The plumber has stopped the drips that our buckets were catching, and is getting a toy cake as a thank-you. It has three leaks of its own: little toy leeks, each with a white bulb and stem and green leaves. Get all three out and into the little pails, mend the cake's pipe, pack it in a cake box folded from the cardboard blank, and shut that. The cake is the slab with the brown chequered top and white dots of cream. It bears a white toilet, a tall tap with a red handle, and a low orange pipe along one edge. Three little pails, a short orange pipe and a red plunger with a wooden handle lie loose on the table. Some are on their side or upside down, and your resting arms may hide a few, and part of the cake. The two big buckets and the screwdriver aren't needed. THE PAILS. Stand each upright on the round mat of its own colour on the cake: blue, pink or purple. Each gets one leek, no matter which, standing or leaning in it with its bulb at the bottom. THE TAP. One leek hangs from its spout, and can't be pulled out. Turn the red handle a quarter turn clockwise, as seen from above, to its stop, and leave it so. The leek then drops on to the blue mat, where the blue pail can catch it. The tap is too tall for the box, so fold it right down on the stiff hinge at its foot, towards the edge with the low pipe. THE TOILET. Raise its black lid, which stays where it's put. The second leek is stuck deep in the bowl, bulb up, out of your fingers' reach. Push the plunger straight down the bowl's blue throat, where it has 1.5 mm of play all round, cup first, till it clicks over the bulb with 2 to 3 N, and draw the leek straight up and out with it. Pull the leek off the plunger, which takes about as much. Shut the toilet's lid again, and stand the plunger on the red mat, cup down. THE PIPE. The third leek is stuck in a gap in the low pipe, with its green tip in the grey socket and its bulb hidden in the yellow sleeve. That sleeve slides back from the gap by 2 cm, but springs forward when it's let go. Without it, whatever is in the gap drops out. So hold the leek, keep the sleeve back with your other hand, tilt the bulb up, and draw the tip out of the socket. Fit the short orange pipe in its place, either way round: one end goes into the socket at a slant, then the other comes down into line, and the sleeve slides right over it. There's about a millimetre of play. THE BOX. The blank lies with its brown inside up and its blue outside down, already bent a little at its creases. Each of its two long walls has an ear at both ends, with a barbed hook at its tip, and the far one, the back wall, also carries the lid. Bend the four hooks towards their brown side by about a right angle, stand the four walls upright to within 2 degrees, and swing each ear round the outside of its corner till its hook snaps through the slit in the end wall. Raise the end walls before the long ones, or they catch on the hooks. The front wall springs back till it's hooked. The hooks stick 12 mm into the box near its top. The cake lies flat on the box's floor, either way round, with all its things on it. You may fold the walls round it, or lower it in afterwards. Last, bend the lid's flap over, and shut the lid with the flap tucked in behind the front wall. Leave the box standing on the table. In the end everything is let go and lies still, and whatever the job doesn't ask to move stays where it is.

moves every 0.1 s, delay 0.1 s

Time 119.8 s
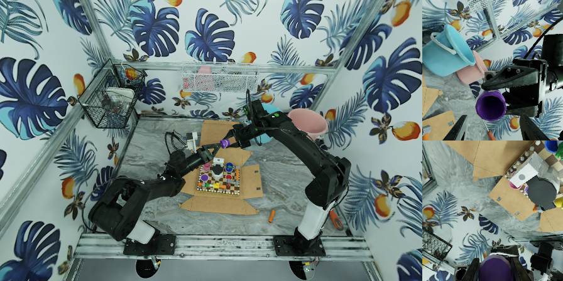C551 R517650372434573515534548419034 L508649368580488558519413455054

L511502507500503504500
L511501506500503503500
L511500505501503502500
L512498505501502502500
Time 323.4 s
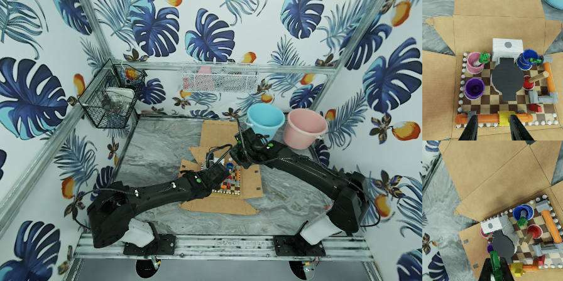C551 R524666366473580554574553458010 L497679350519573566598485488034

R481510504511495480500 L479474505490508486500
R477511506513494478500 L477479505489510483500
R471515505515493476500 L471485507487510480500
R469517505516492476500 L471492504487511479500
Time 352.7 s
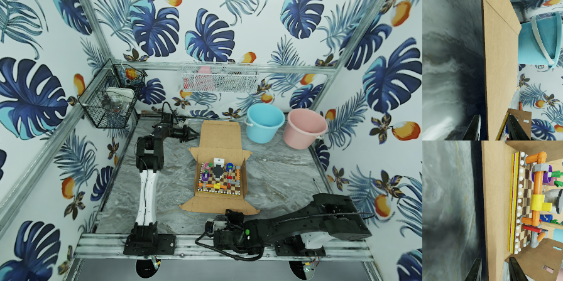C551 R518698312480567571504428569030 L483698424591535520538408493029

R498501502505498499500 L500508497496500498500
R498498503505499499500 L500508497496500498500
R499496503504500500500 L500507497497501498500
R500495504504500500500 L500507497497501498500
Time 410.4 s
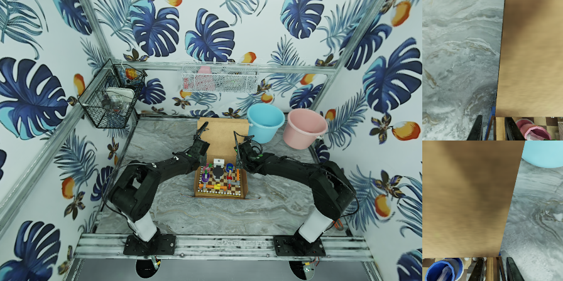C551 R544690378504576565600498495025 L482690382504573568600498496023

L497504497
L497506497
L497505497
L497506497
L497506497
L497506497
L497506497
L497506496
L497505497
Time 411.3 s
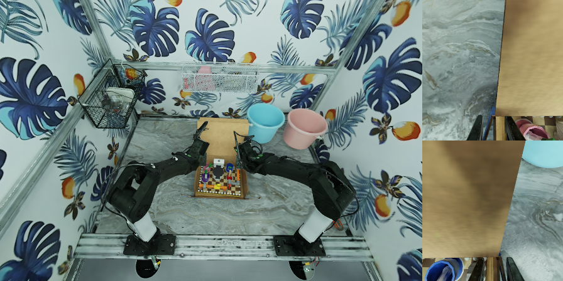C551 R544690378504576565600498495025 L482690382505573568600498496023

L497505497
L497505497
L497505497
L497505496
L497505497
L498505497
L498504497
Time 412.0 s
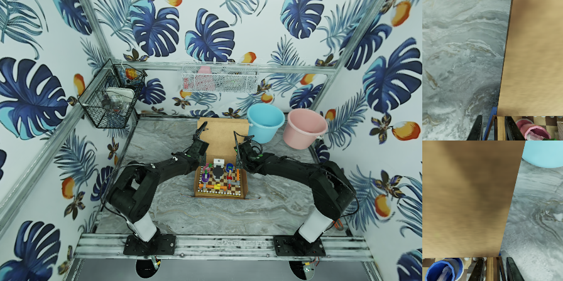C551 R544690378504576565600498495025 L482690382505573568600498496023

L498504497
R501499501501500501492 L500504497498500502492
R502498502501500500492 L501504497498500502492
R502498501501500501486 L503504496498501501487
R501498501501500501488 L505504497498501501489
R500498501501499501491 L504504497498501501491
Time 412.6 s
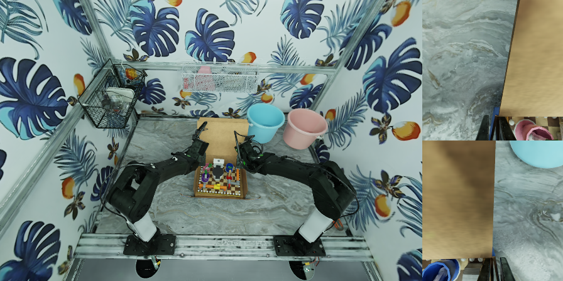C551 R545690378505576565600498495009 L482690382504573568600498496008

R503498500501500500495 L501504498499500501494
R504498500501501500495 L501504498499500501495
R504498500501501500495 L501504498498500501495
R504498500 L501504498
R504498500 L501504497
R504498500 L501504497
R504498500 L501504497
R503498500 L501504497
R504498500 L502504497
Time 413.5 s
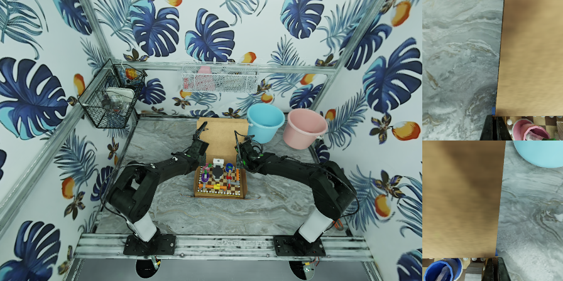C551 R544690378503576565600499496006 L482690382504573568600498496006

R504498500 L501504497
R503498500 L501504498
R503498500 L501504498
R504498500 L501504498
R504498500 L501504498
R503498500 L501504498
R504498500 L501504498
R504498500 L501504498
R503498500 L501504498
R503498500 L500504498
R504498500 L500503498
R504498500 L500503498
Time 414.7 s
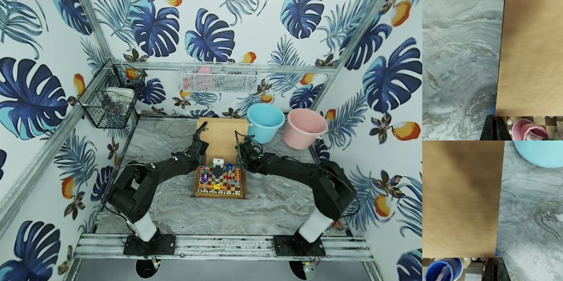C551 R544690378503576565600500496006 L482690382504573568600498496006

R504498500 L500503498
R504498500 L500503498
R504498500 L500503498
R503499500 L500503498
R503499501 L500503498
R503499501 L500503498
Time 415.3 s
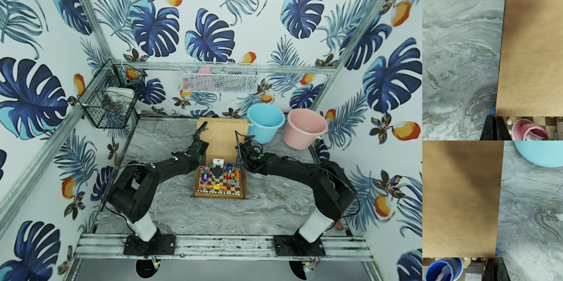C551 R544690378502576565600500496005 L482690382504573568600498496006

R503499501 L500503498
R502499500 L500501499
R501500500 L500500501
R501500500501501499516 L500499501500500501515
R501500500501501499516 L500500500500500501515
R501500500501501499512 L500499501500500500512
R502502498 L499495505
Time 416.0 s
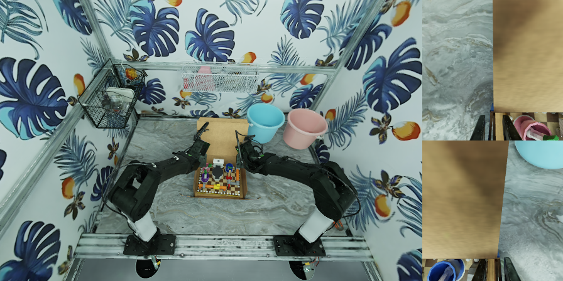C551 R544689379501575566600501496020 L482692380503576565600500495019

R504504497499501497500 L499491508504499498500
R504504497499501497500 L500490509505499497500
R505504497499501497500 L500490509505499497500
R505504497499501497500 L500489509505499497500
R505504497499501497500 L500489509505499497500
R505504498499501497500 L500489509505499497500
R505504498499501497500 L500490509505499497500
R504503498499501497500 L500489509505499497500
R504504498499501497500 L501490509505499498500
R504503498499501497500 L501490508505499498500
R505495498499501497500 L501481508505499498500
R505487498499501497500 L500473509505499498500
R505479498499501497500 L500466509505499497500
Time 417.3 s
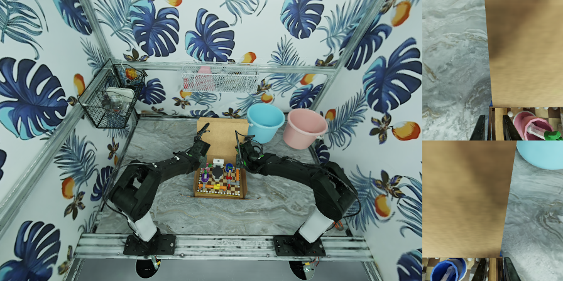C551 R544688378501575566600502496020 L482692379503577563600501495019

R504473500 L500461507505499497500
R506475486495505501506 L494463491501495495507
R510481470490509503506 L488466476496491493507
R511491469489508503500 L488474477496491493500
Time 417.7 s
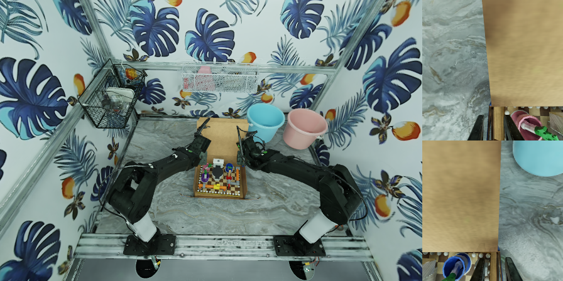C551 R544681377501575566600504495024 L482686379502578563600500496023

R512496464487510504500 L486479471493489492500
R513499460485511506500 L486484466491487490500
R511500463486510505500 L488486469492488491500
R511500459486511507500 L487486466491487490500
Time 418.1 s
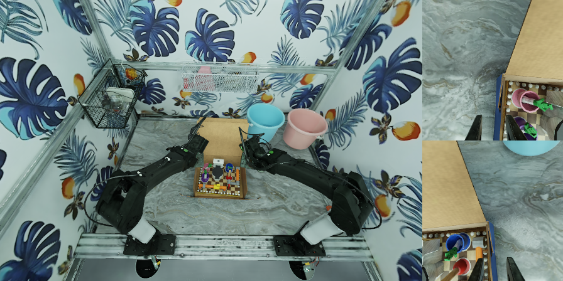C551 R547677367501581559598509485025 L478682369501583556600494506025

R512503455484512507500 L485491463490486490500
R511506460485511505500 L486493468491488491500
R513511456483511505500 L485497464490487491500
R515516452482512505500 L483503460488487491500
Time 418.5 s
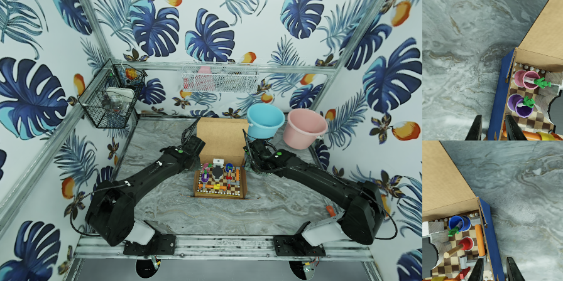C551 R549674358498586551595517474025 L476679359503588548598487518025

R514516456483510504500 L484506464489488493500
R513516456483510505500 L485507463489488492500
R512517458484510505500 L486508465490488492500
R513518458484510504500 L486509465490488493500
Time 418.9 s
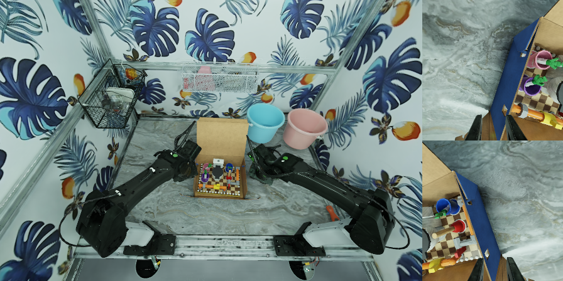C551 R552677345495592539589521461025 L472681347505593536594483530025

R510514468487507502500 L489505476493490494500
R508512473489506501500 L490505481494491495500
R508512475489506501500 L491505483495492495500
R509513475489505500500 L490505483495492496500
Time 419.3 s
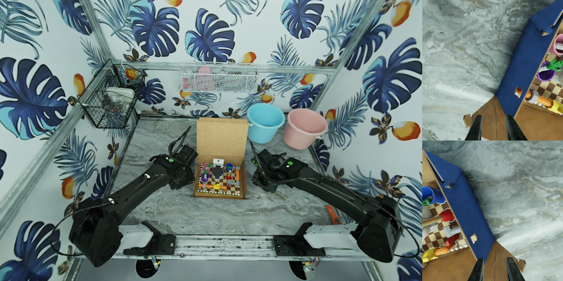C551 R554679339493594533586523454025 L471683340507595529591482538025

R509511477490504500500 L491503485496493496500
R509510480491504499500 L492503488497493496500
R508509481492503499500 L492503489498494497500
R508509482492503498500 L492503490498494497500
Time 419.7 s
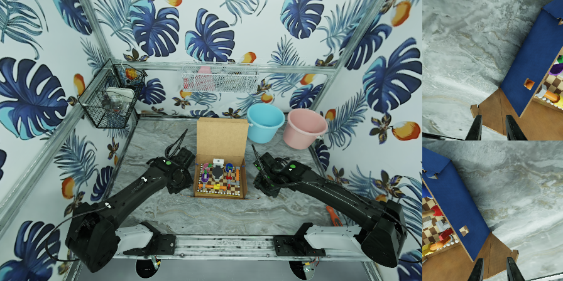C551 R555681334490595528582524448025 L470684335509596525588480543025

R508509482492503498500 L492503490498495497500
R508509482492502498500 L492503491498495497500
R508508485493501497500 L493502493499496498500
R508507488494501497500 L495501496500496499500
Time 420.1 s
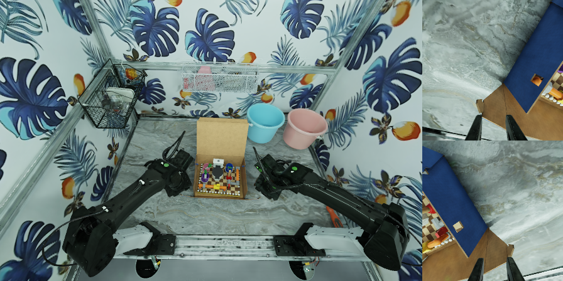C551 R555681332489596526580524446025 L469685333511597523587480546025

R507507490494500496500 L496500498501497499500
R507507491494500496500 L496500499501497499500
R507507491495500496500 L496500499
R508507491495500496500 L496500499
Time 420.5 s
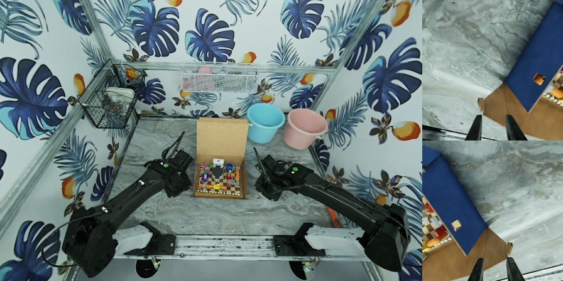C551 R555682331489596526580524445025 L469685333511597522586480547025

R508507491495500496500 L496500499
R507506492495500496500 L496500499
R507506492495500496500 L496500499
R507506492495500495500 L497500500
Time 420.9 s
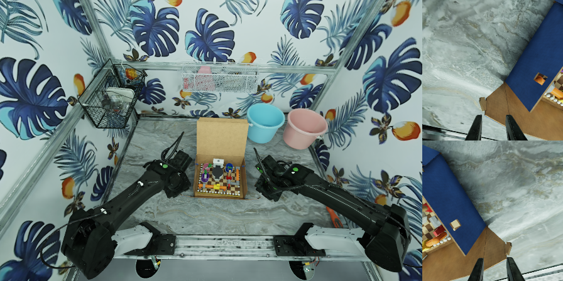C551 R555682331489596526580524445025 L468685332511597523585479548025

R507506492495500495500
R507506493495500495500
R507506493495500495500
R507506493495500495500
R507506493495499495500
R507506493495499495500
R507506493495499495500
R507506493495500495500
R507506493495500495500
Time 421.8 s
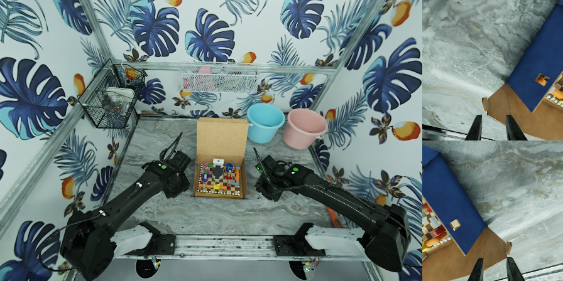C551 R555682331489596525580524445025 L467685332511597523585479548025

R506505494496500496500
R505505495496500496500
R505505495496500497500
R505505496497500497500
R505505496497500497500
R505505496497500497500
R505505496497500497500
R505505496497500497500
R505505496497500497500
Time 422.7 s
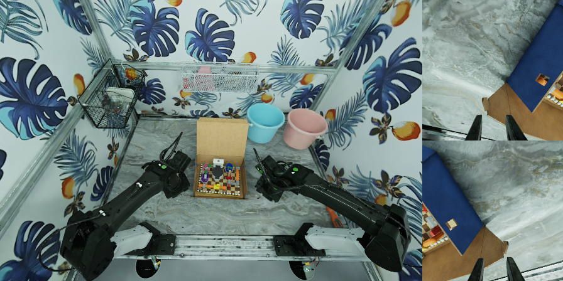C551 R556682330490596524580522445025 L467685332511597523585479548025

R504504497497500497500
R503503498498499498500
R502501499
hold
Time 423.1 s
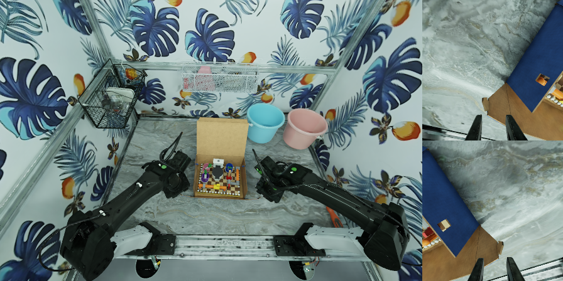C551 R557683329492597522581519444025 L467685332511597523585479548025

hold
R500506500499501500500 L499507500
R500511499499502501500 L498513500499499500500
R500515500499503501500 L497516501
R498513502499504502500 L500513504500499498500
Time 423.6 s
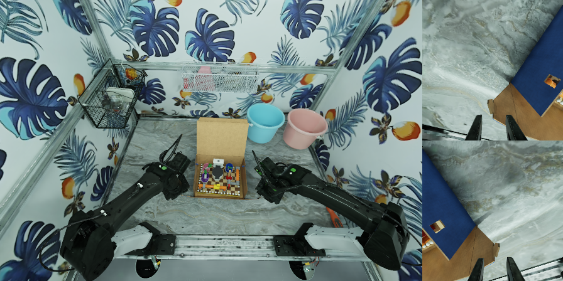C551 R558686328493598520581517444025 L466689331509597521585482550025

R496508504500504503500 L502509505
R496506505501503503500 L504507505
R496506505501502503500 L505507505
R497507504501502502500 L505508505
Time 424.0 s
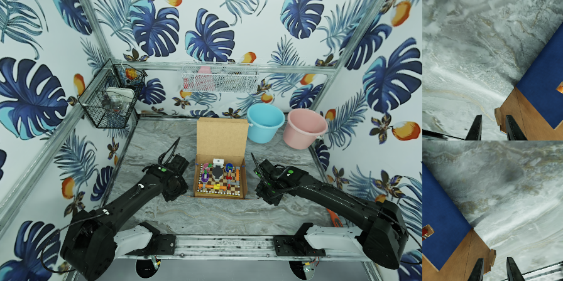C551 R557689328493598519580517443025 L465691331509597521584481551025

R497507504501502502500 L504509504
R497507504501502502500 L504509504
R497504504501502502500 L504507504
R497501504501502502500 L504504504
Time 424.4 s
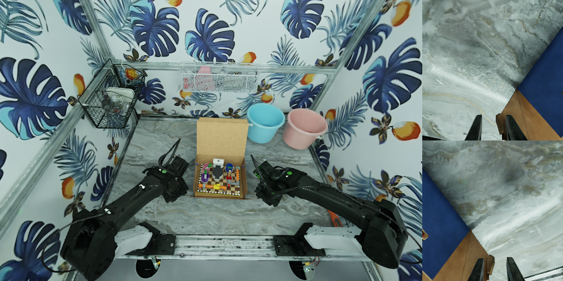C551 R557691328493598519580517442025 L465694331510597521583480551025

R497500504501502502500 L504502504
R498500504 L504501503
R498500503 L503502503
R498500503 L503502503
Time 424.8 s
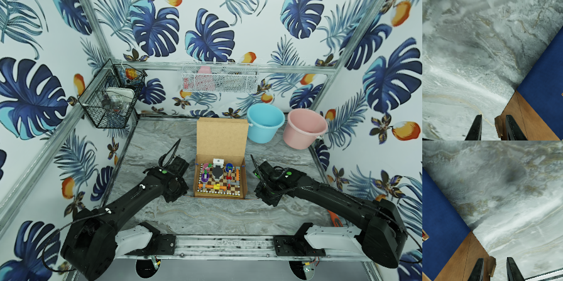C551 R557691328492598519580518442025 L465694331510597522583480551025

R498500503 L503502503
R498500503 L503502502
R498500503 L503502502
R498500503 L503501502
R498500502 L503501502
R499499502 L502501501
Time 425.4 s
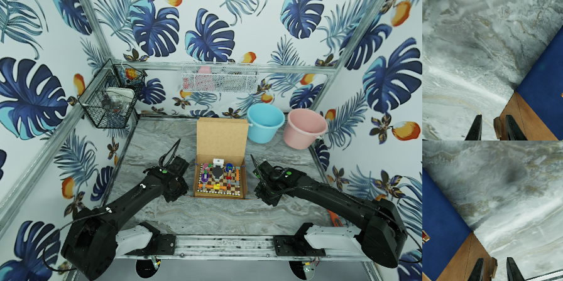C551 R557692328492598519579518441025 L466694331511597522583479551025

L502501502
L502501501
L502501501
L502501501
L502501501
L502501501
L502501501
hold
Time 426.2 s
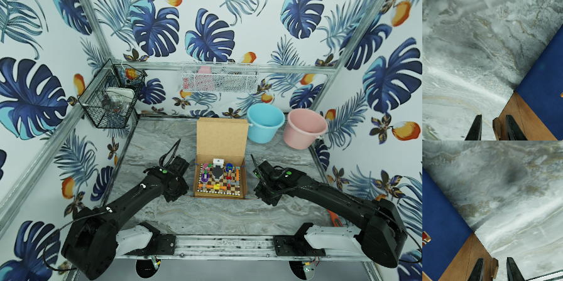C551 R557691329492598519579518441025 L466694332511597522584479551025

hold
hold
hold
R499500500501500500490 L501500500499500500490
R499499500501500500490 L500500500499500500490
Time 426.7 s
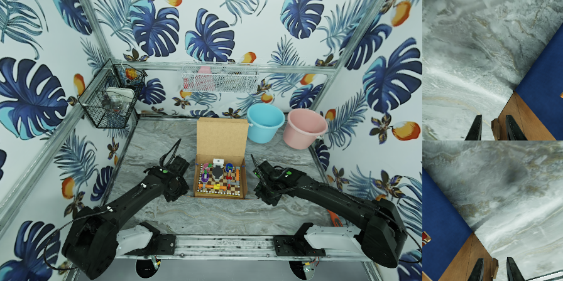C551 R557691329492598520579518441023 L466695332511597522584479550024

R500500500501500500485 L500499500500500500484
R500500500500500500487 L500498501500500500487
R500500500500499500491 L500498501500500500490
hold
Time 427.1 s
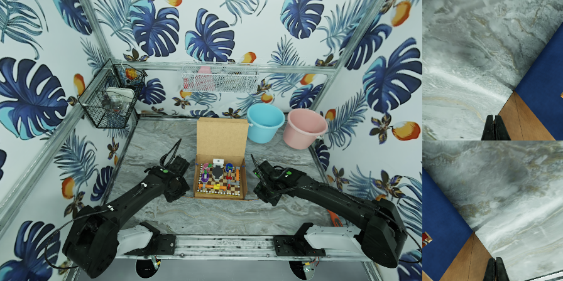C551 R557691329492598520578519441003 L466695332512597521584479550003

L499498500
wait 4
L499498501
R498499503498492498498 L501497504498506503497
R497498507495485496498 L503497508496513505497
R496497511493479494498 L505496511494519507497
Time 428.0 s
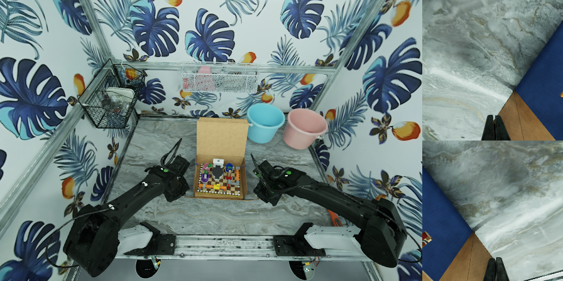C551 R557691329492598517581516444003 L467695333510598518587482546003

R495497512492476494498 L505496511493522507497
R495498511492474495498 L505497510493524506497
R495498510492474495498 L505498509493525506497
R495499509492473496498 L505499508493526505497
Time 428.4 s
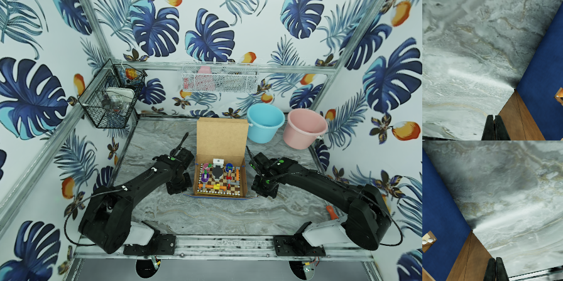C551 R556691333497600506593505463003 L467694336505600507596493527003

R496499510493472497498 L505499508493526504497
R496499510493472498498 L505499508493527503497
R496500510492472499498 L505500508493527503497
R496501509492472498498 L505501509493527502497
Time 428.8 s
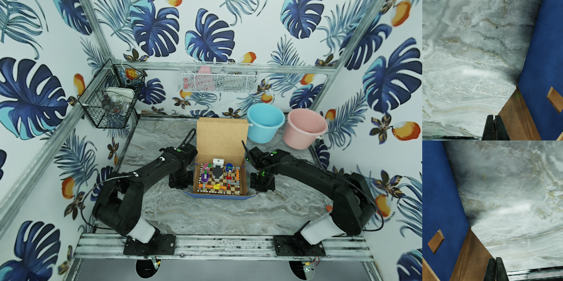C551 R554691336500600497599500488003 L469694339502600498600498502003

R497501508491472499498 L504501508493527502497
R497502507491472499498 L504502509493527501497
R498502507491472500498 L504502509492527501498
R498502506491472500498 L504502509492527501498
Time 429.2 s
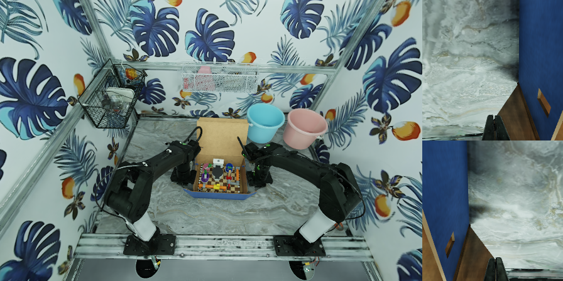C551 R553691339503599489599498511003 L470694341498600490598500480003

R498503506491472500498 L504503509492527500498
R498503507492472501498 L504503508493527500498
R499503508492472502498 L504504509493528499498
R499503507494471502498 L504504508495528499498
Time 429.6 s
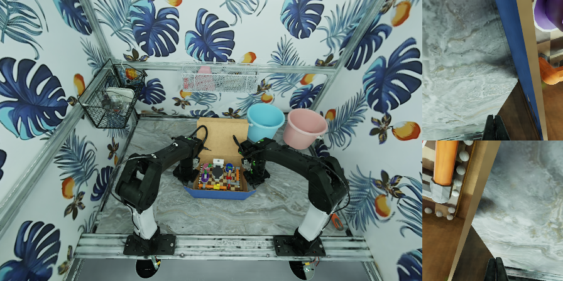C551 R552692341507598481593501536003 L471695343495598481590497457003

R498503507496471502498 L504504507497529498498
R499503505498470502498 L503504505498530498498
R499504503498469501498 L502504504499530498498
R501504502498477500498 L501504504499523498498
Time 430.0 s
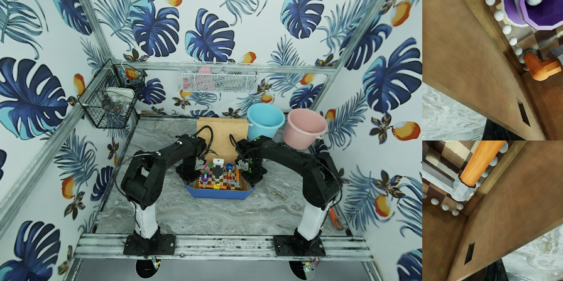C551 R550692343509598480579505561003 L472695344491598481574494433003

R502504502499485500498 L500504504499515499498
R503504502499491499498 L499504504499509499497
R503504501499494499498 L499504504499506499497
R503504502499495499498 L499504504500505500497
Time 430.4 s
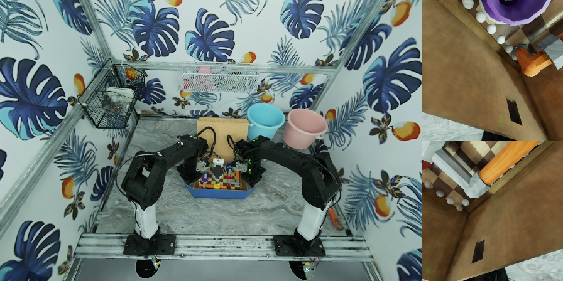C551 R549692343510598481572506569003 L472695344490598481567493426003

R504504502499496499498 L499504504500504500497
R504504502499497499498 L499504504500503500497
R504504502499497499498 L499504504500503500497
R504504502499497499498 L499504504500503500497
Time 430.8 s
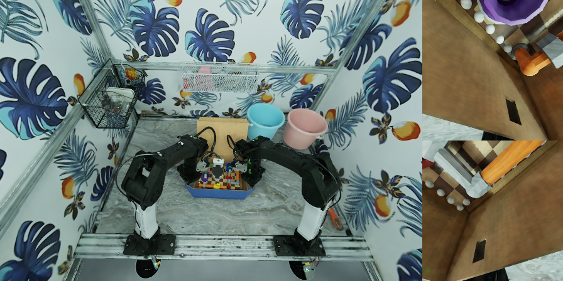C551 R549692343510598481571506570003 L472695344490598481567493426003

R504504502499497498498 L499504504
R504504502499497498498 L499504504
R504504502499498498498 L499504504
R502501501 L499504504
R501499500 L499504504
R501499500499498498514 L499504504
R501499499499498498513 L499504503
R501499499499498498510 L499504503
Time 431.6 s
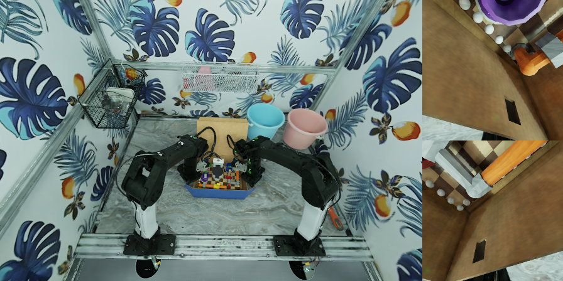C551 R549692343510598481571506570010 L472695345489598481566493425003

R501500498 L499504503
R501500498 L499504503
R501500498 L499504503
R501500498 L499504503
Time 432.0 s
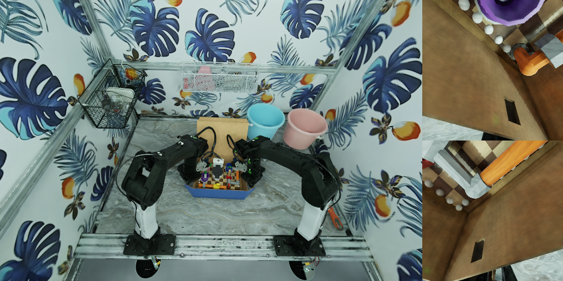C551 R549692343511598481571506571015 L472695345489598482565493424003

R501500498 L499504502
R502491498 L499504502
R502483498 L499504502
R501475497499502499500 L499504502
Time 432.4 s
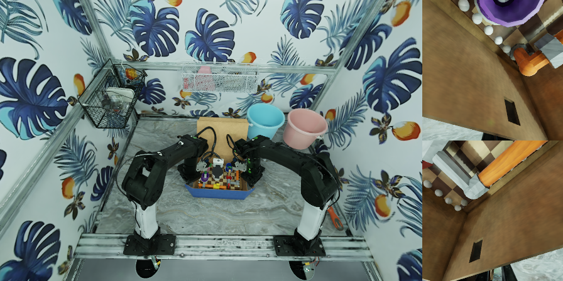C551 R549690344511598482570505571015 L472695345489598482564493424003

R502472494500504499500 L499504502
R502474491501512499500 L499504502
R501474489503519499500 L499504502
R499474488506524500535 L500504502
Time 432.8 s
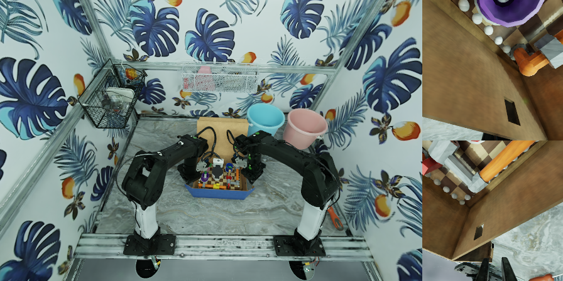C551 R549685345511598482574504567015 L472695345489598482564493424003

R497474489508526501535 L500504502
R495479489508527501518 L499504502
R495485489507528501500 L499504501
R495491489506529501500 L499504501
